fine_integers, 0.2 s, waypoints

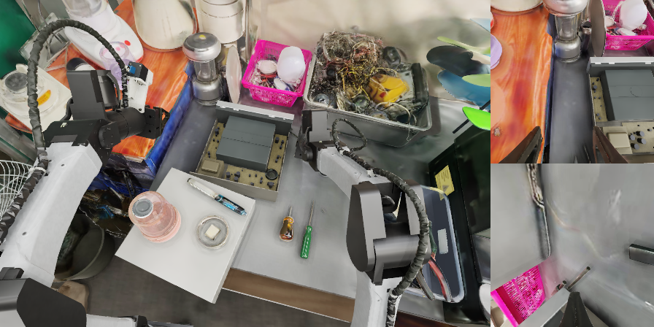R 576 -148 40, 69 -5 -72, -71 14 -69, 1. L 473 256 237, 77 -16 -62, -19 -98 2, 51. Camera 84 9 699, 50 4 -86, 9 -100 1
57642,-14781,4047,-16254,19004,-7081,78,47303,25571,23737,27290,-2452,13268,5070

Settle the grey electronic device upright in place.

57505,-14246,2070,-16456,19201,-6946,136,45389,26165,26582,27036,-3189,13093,5200
